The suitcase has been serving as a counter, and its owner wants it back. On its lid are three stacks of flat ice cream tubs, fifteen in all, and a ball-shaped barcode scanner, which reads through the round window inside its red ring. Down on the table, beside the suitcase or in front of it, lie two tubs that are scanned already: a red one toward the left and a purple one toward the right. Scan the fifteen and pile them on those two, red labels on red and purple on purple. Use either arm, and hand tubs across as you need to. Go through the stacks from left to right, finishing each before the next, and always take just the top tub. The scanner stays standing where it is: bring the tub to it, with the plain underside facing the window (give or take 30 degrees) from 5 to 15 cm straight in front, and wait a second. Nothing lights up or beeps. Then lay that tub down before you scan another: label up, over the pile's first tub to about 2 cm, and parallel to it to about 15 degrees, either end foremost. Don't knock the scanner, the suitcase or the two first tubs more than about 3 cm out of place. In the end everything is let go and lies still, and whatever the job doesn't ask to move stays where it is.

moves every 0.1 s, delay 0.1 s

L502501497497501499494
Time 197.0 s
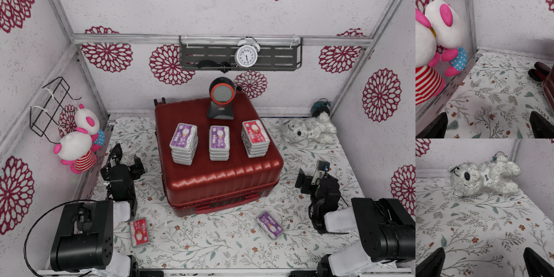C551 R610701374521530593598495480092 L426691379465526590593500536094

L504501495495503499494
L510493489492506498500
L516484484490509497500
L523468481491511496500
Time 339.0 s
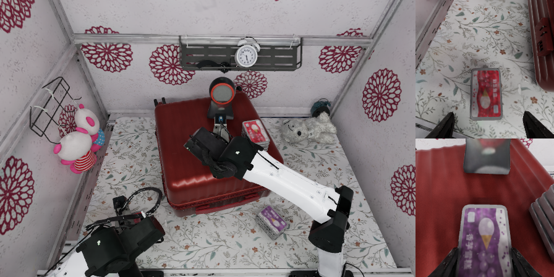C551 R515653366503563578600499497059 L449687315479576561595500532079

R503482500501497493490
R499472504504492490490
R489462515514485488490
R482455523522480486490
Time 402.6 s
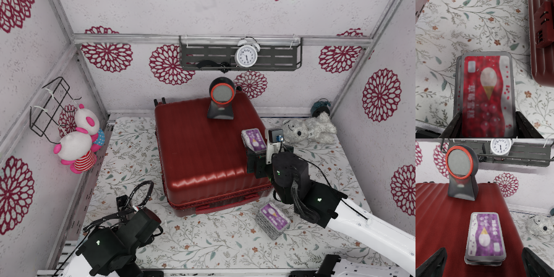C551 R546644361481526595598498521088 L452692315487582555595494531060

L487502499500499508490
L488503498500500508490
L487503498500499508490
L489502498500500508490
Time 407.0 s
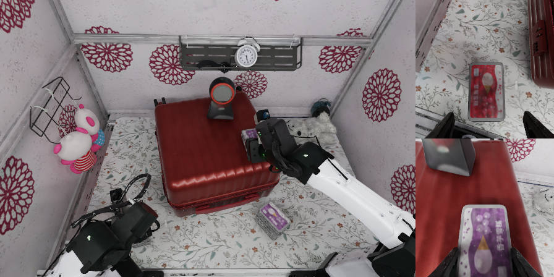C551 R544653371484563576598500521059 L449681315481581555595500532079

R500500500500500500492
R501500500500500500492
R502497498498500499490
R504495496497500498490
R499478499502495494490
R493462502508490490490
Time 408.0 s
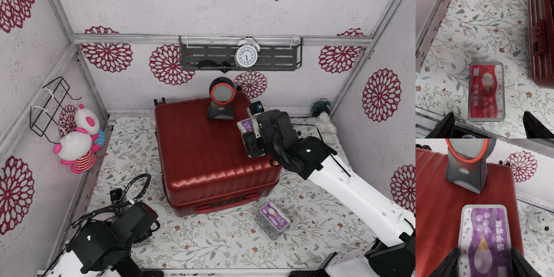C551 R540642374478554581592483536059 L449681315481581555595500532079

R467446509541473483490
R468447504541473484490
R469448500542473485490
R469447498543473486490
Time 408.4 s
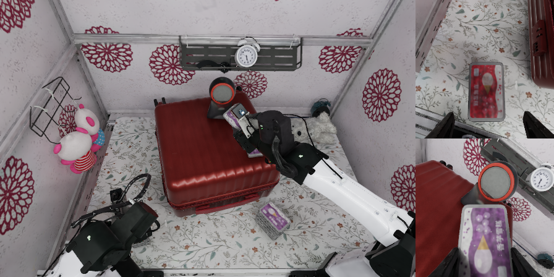C551 R531637379463534587573452549059 L449681315481581555595500532079

R470451496541474486490
R472454495540476487490
R478465497532480490490
R481478499525484492490
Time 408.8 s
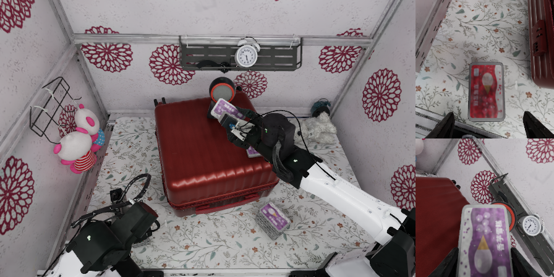C551 R523631379447516584553429547059 L449681315481581555595500532079

R488491501514491495490
R493500502506495497490
R497497501503498500490
R498493500
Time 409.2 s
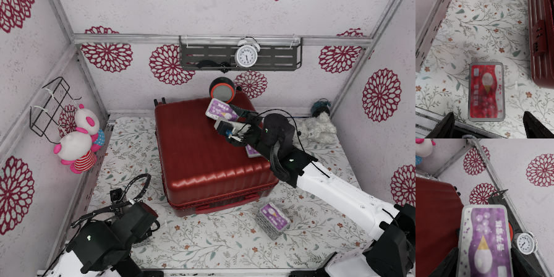C551 R520630380439508579540418540059 L449681315481581555595500532079

R499492500502499502490
R498492499502499502490
R499492499502499502490
R499492499502499502490
R499492499502499502490
R499493500
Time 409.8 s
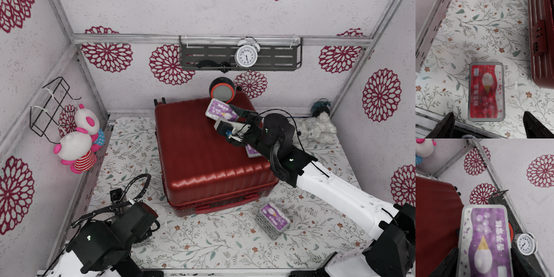C551 R519630380438508578540418540059 L449681315481581555595500532079

R499494500
R500495500
R500496500
R500497500
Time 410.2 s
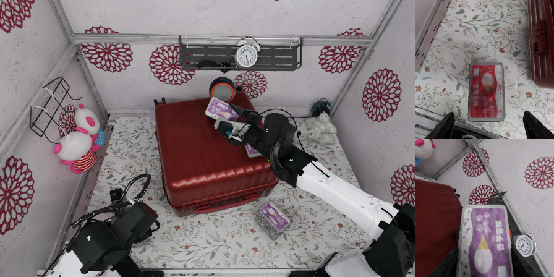C551 R519629380438507578541418539059 L449681315481581555595500532079

R500497500
R500497500
R500497500
R500497500
R500497500
R500497500
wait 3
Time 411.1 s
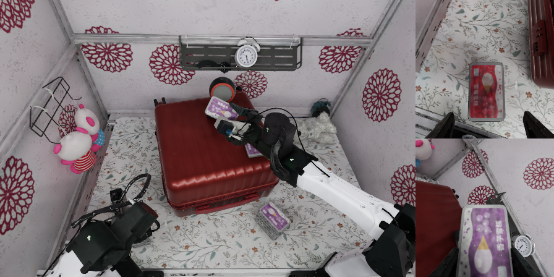C551 R519628380438506578541418539059 L449681315481581555595500532079

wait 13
R503507494495501501490
R507513488491502502490
R520526472482504504490
R534536458474507505490
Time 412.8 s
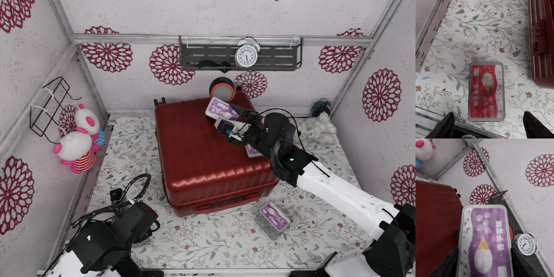C551 R520630379438509578542420543059 L449681315481581555595500532079

R547543440468509507490
R554545432466511508490
R556552428465512508490
R556558429464512507490
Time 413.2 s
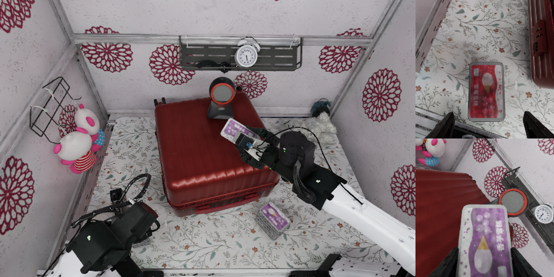C551 R533638361442525578552438559059 L449681315481581555595500532079

R554563431464512507490
R555565432464512507490
R552568436465513507490
R549569439465513507490
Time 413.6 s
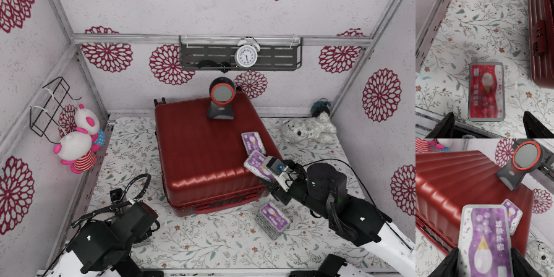C551 R549649339445541573564464568059 L449681315481581555595500532079

R538573455467513508490
R530575469470513509490
R518574485476511507490
R511567495483508506490
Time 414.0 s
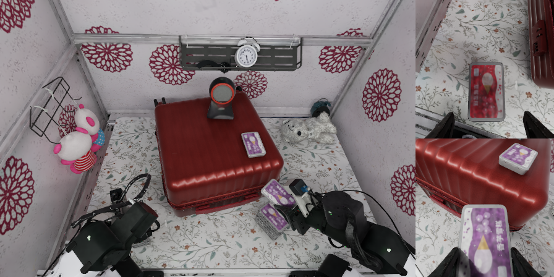C551 R561666326449554567575490565059 L449681315481581555595500532079

R505554499490505504490
R502543502495503503490
R499531501
R499524502501500501490
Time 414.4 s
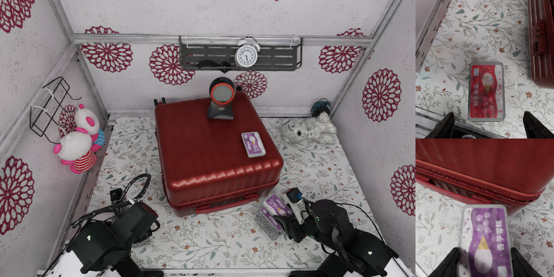C551 R564683325453562563580500560059 L449681315481581555595500532079

R499520500
R500518500
R501516498501499499490
R501515497500499499490
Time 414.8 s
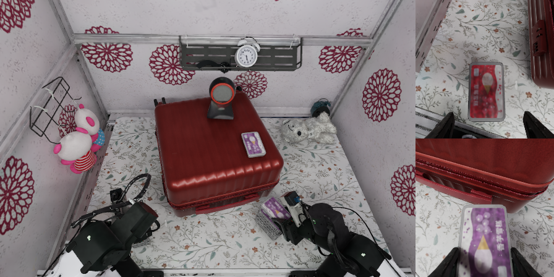C551 R564689326453562563580501560059 L449681315481581555595500532079

R500511498
R500510498
R500509499
R501509499
